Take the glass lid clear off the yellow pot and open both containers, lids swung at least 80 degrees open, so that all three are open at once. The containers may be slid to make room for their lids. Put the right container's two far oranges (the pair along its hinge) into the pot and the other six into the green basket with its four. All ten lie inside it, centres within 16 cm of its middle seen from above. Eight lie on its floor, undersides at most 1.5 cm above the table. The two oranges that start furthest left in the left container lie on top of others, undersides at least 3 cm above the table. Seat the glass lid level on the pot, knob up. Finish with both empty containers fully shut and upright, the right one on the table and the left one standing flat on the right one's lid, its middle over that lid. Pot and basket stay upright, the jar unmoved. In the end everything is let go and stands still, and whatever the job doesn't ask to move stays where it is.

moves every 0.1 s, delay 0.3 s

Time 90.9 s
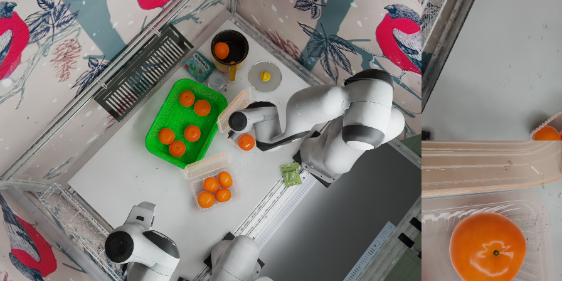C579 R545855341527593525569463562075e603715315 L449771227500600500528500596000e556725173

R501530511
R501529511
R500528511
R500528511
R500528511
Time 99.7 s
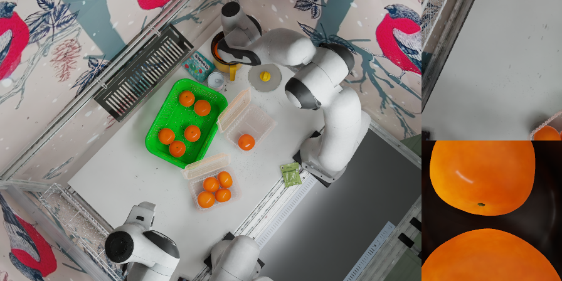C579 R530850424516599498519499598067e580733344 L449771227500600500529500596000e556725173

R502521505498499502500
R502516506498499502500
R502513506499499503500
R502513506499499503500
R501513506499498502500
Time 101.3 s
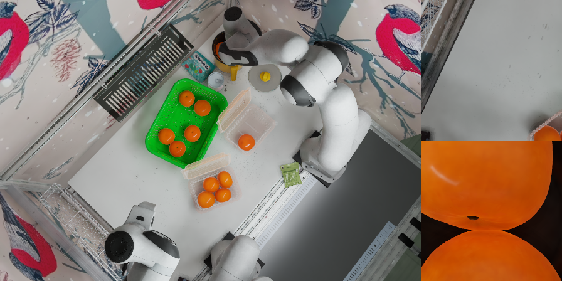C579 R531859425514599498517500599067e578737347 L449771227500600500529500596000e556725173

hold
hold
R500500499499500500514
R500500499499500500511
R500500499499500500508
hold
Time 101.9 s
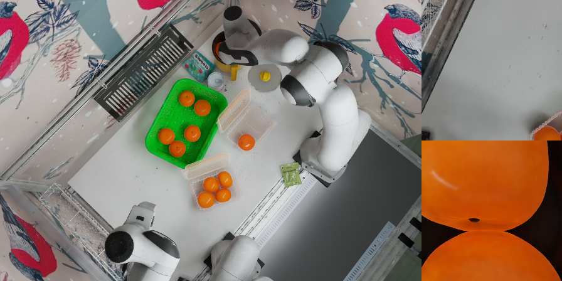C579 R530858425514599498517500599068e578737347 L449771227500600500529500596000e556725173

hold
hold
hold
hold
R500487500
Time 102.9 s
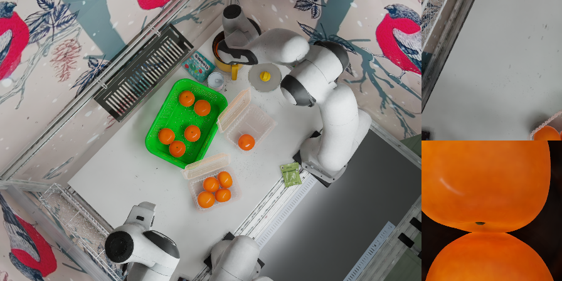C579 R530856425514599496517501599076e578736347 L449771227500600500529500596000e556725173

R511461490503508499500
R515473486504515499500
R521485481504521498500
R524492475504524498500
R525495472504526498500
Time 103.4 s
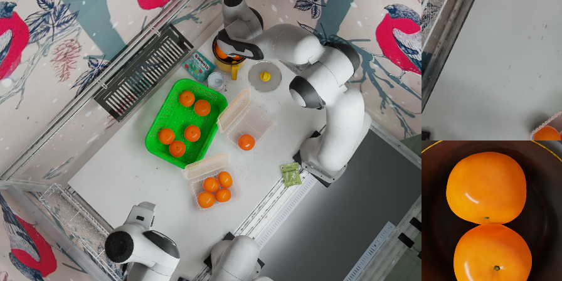C579 R528840426511599495520503598076e584731343 L449771227500600500529500596000e556725173

R525495471505526499500
R524494472506526500500
R524494472506526501500
R524494471506526501500
R524494471506527501500
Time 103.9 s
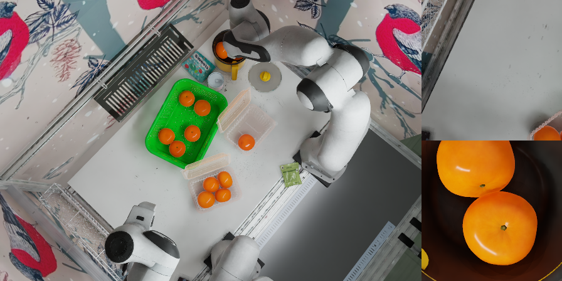C579 R535839420511599493548501588076e588727339 L449771227500600500529500596000e556725173

R524494471506527502500
R523494471506526502500
R523496471505526501500
R523497471505526501500
R522501472505526501500
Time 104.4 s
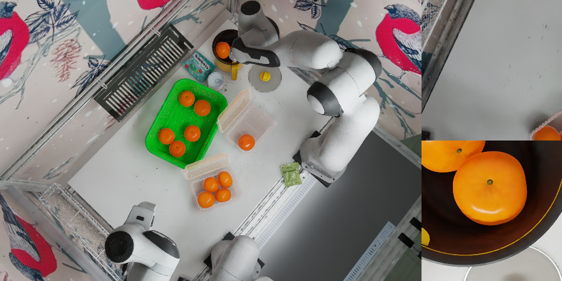C579 R542838414509599493574499567076e594722335 L449771227500600500529500596000e556725173

R522505473506526501500
R522508473506526501500
R521509473506526501500
R521509473505525501500
R520508473505525501500
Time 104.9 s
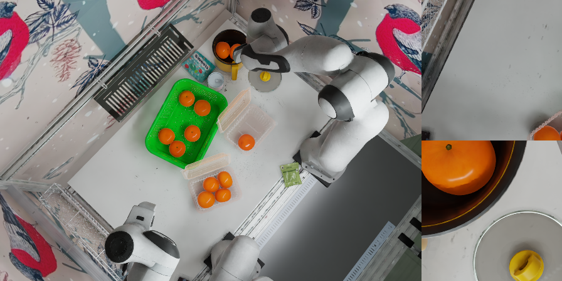C579 R548839407505600493592498540076e601719331 L449771227500600500529500596000e556725173

R520508474505525501500
R519508474506526502500
R519508473506526502500
R519508473505526502500
R519507472505525502500
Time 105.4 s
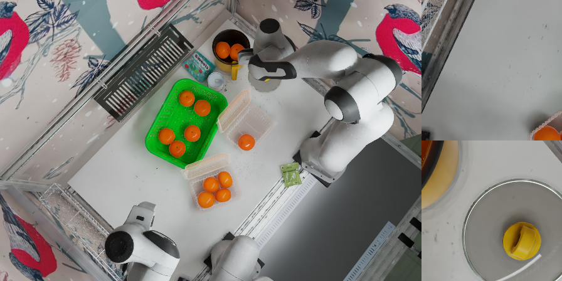C579 R555844401503600495600497508076e604717329 L449771227500600500529500596000e556725173

R519507473505525502500
R514503478504518502500
R510500483503511502500
R506497489503505502500
R504495492503503502500
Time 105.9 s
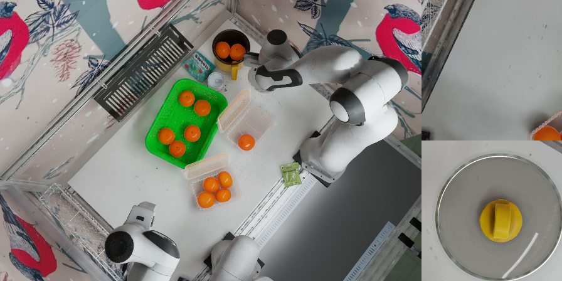C579 R561849395502600497597498476076e607716327 L449771227500600500529500596000e556725173

R503495493503502501500
R503496492503501501500
R503497492
R502497493
R501498495
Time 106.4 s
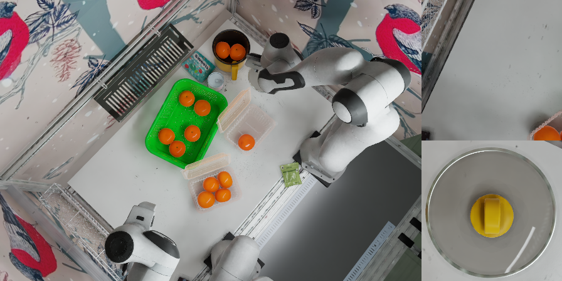C579 R562849393501600498596498470076e609716326 L449771227500600500529500596000e556725173

R499499498
hold
R498501502
R498502502
R499502502
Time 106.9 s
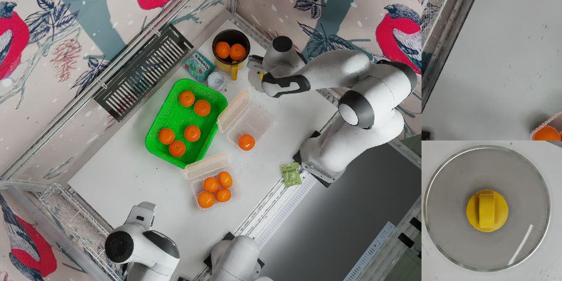C579 R563848391500600500595500470076e612715324 L449771227500600500529500596000e556725173

R499502503
R500502503
R500502503
R500502503
R499502503
R499502502
R499502502
R499502502
R500502501
hold
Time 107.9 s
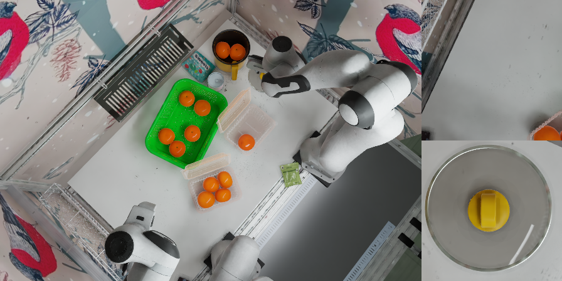C579 R563848391500600500595500470076e612715325 L449771227500600500529500596000e556725173

hold
hold
hold
hold
R502510509500500501495
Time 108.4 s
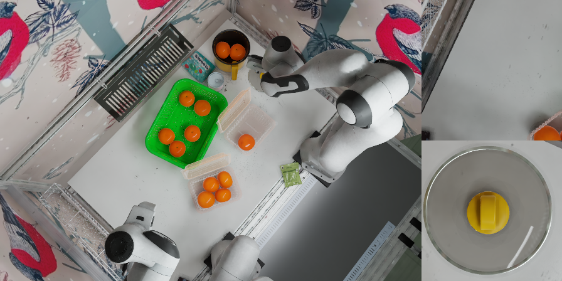C579 R563849391501600500595499470076e611716326 L449771227500600500529500596000e556725173

R505521518500500501495
R506525521500500501495
R509533527499499500495
R511538531499499499495
R509532527499499499495
R506530521500500499495
R503528514500500500495
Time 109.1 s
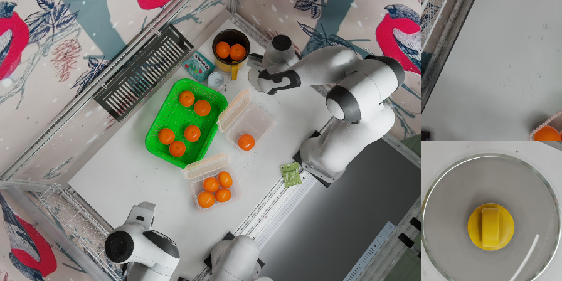C579 R565856397499600500595501470058e603718331 L449771227500600500529500596000e556725173

R500525508499499501495
R500523504499499502495
R500522503499499502495
R500521503
R501520503500500502496
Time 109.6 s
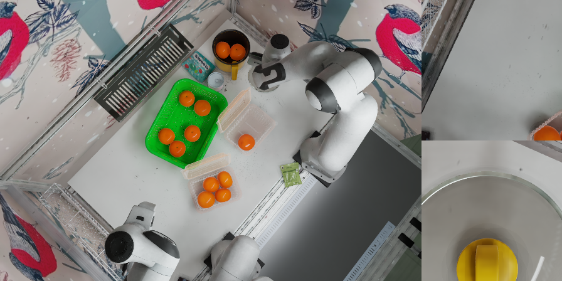C579 R566865402502600501595499470046e593724338 L449771227500600500529500596000e556725173

R501518503
R501516503
R500511503
R500509503
R500508503
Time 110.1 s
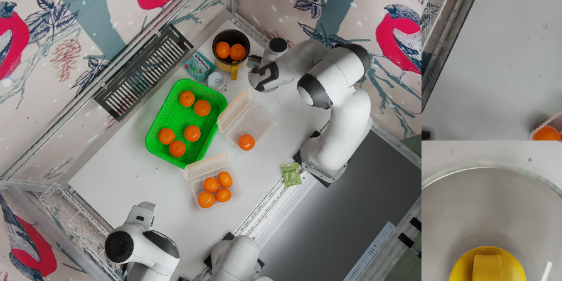C579 R566873402502600501595499470039e589728343 L449771227500600500529500596000e556725173

R500509502
R501510502
R501508502
R501505503
R501503503
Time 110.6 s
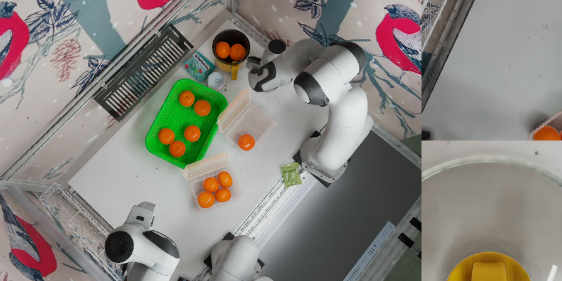C579 R566876402501600501595499470039e587730346 L449771227500600500529500596000e556725173

R500501503
R500500502
hold
hold
hold
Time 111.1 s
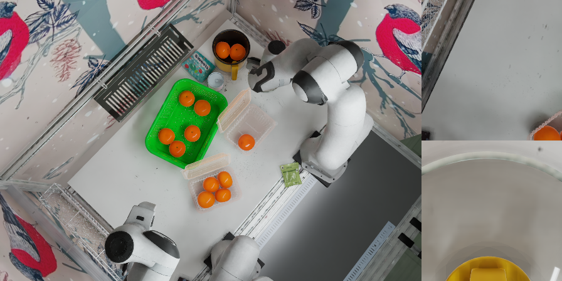C579 R566878403502600500595499470039e586731347 L449771227500600500529500596000e556725173

hold
hold
hold
hold
hold
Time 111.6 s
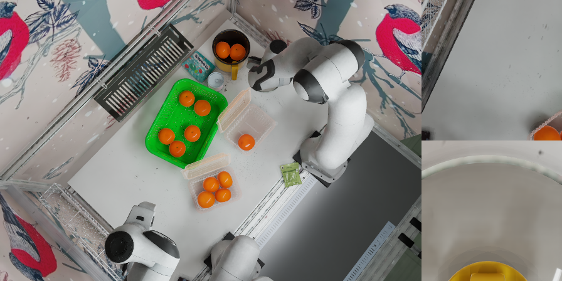C579 R566878403500600500595500470039e587731348 L449771227500600500529500596000e556725173

R500500500500500500494
R500500500500500500494
R500500500500500500487
R500500500500500500487
R500500500500500500487
R500500500500500500490
R500500500500500500494
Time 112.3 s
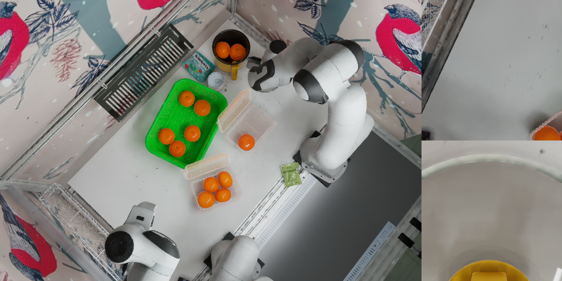C579 R566878403500600500595500470023e587731348 L449771227500600500529500596000e556725173

R500500500500500500494
R500500500500500500494
R500500500500500500504
hold
hold
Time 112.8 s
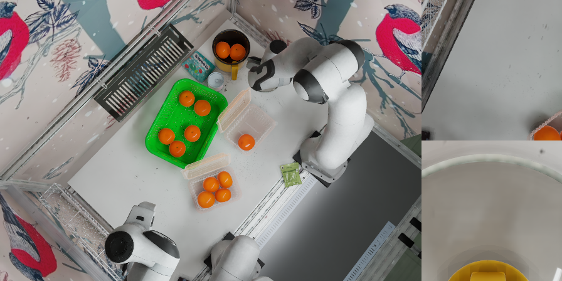C579 R566878403500600500595500470017e587731347 L449771227500600500529500596000e556725173

R502476499
R504453498
R505430497
R505413491
R504429485498502501500
R505430480498502502500
R506431480497502501500
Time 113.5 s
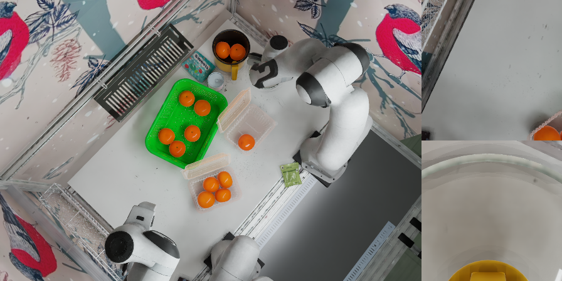C579 R567866407502600502596499472017e592726341 L449771227500600500529500596000e556725173

R499436487498502500500
R489438495
R478455504
R469472511
R465487516499502497500
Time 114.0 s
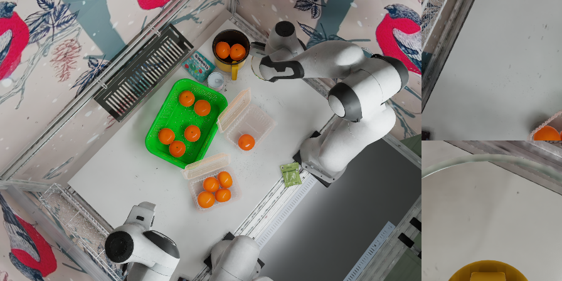C579 R565842405499600501596501472017e608717329 L449771227500600500529500596000e556725173

R461497518498502496500
R459503522498503496500
R458505525498503496500
R469505520498503496500
R469504520498503496500
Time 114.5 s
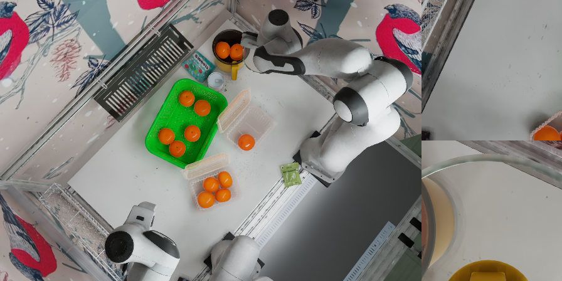C579 R553834410496600502596504473017e609716327 L449771227500600500529500596000e556725173

R468502521498503497500
R463500523498503498500
R471499518498502498500
R470500520498502497500
R468501521498502497500
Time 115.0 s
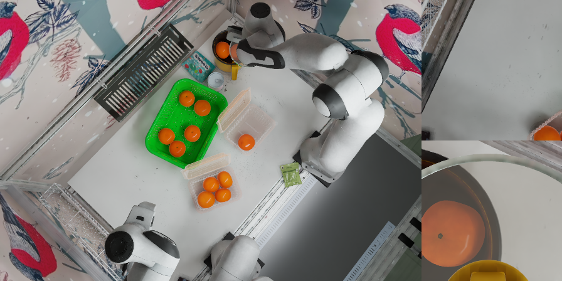C579 R538836418498600501596503472017e595722334 L449771227500600500529500596000e556725173

R468500522499502497500
R472502520499503498500
R478505517499503498500
R489508512498504497500
R498509507498504497500
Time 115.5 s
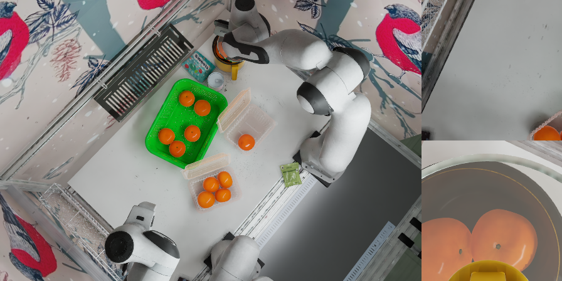C579 R525837425498600502596503473017e586727338 L449771227500600500529500596000e556725173

R504509504498504498500
R506508502498504498500
R506507501499503499500
R506506501500503499500
R505506501
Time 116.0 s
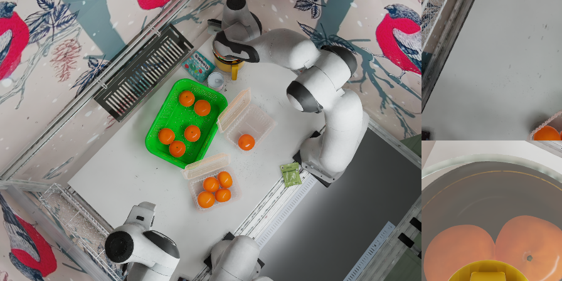C579 R522842427499600500596501473017e581731341 L449771227500600500529500596000e556725173

R505507501
R506506501
R506506501
R507506500
R507505500
